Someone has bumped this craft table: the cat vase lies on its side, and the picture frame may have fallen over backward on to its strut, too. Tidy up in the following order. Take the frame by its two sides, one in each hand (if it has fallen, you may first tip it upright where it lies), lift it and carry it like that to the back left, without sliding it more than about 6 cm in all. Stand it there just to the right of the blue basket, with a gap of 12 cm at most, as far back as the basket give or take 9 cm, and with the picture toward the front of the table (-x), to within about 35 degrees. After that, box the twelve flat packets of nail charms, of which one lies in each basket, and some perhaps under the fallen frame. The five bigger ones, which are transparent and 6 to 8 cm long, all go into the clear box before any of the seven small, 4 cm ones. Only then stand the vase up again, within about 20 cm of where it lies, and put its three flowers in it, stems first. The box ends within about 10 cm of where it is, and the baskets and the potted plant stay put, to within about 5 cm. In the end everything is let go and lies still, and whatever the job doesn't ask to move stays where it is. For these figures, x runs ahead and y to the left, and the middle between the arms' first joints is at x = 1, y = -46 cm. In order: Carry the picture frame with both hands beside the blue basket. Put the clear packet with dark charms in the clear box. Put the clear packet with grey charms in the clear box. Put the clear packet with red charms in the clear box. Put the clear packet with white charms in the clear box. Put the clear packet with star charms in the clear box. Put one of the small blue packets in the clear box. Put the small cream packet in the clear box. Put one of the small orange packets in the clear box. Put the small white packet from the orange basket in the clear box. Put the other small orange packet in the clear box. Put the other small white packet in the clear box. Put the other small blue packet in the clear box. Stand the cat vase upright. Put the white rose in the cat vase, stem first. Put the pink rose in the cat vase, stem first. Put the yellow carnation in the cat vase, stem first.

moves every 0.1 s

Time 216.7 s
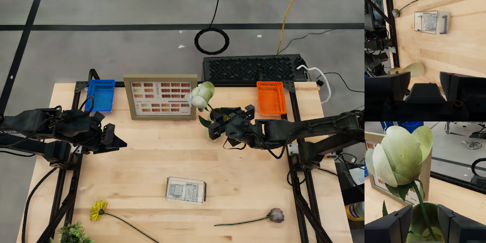C566 R527711355449545573585514551031 L449700317575566496434575503045

hold
R505496493
R510492486
R515488480
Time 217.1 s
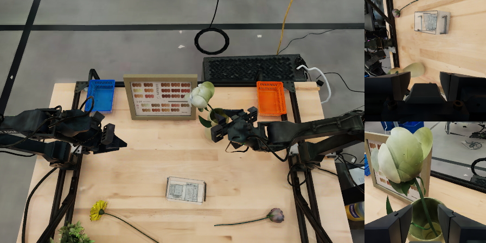C566 R530709351448545573585514551031 L449700317575566496434575503045

R518487476
R519493473496505501500
R518500472492509502500
R516507473488512504500
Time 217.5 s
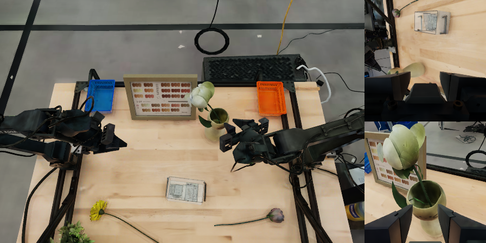C566 R536706342452548574588518545031 L449700317575566496434575503045

R514512475487513505500
R513514476487513505500
R513514476486513504500
R513515475486513504500
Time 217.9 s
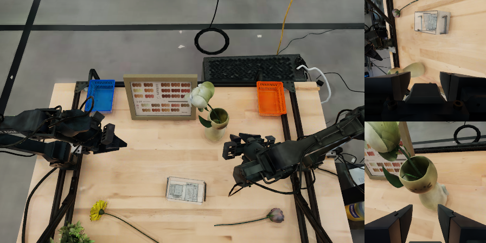C566 R542711331464559572593531521031 L449700317575566496434575503045

R513515476486514504500
R512515475486514504500
R512515475486514504500
R513515475486513505500
